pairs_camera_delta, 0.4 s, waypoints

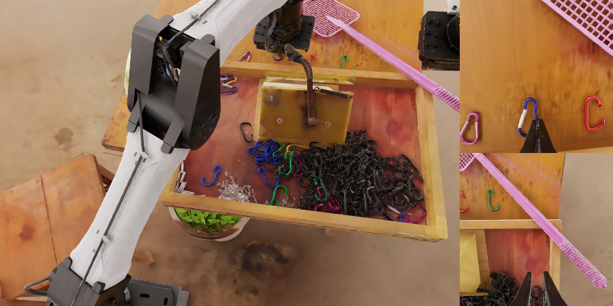R 314 -139 502, 12 12 99, 98 12 -13, 14. L 111 -210 672, 14 18 97, 96 22 -18, 3. Camera 554, -8 -39 -92

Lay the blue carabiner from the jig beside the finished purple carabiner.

R: position x=+0 y=+0 z=+0 rotation rx=+0.0 ry=-0.1 rz=-0.1 grip=-1 | L: position x=-1 y=+1 z=+2 rotation rx=+0.1 ry=+0.2 rz=+0.0 grip=+10
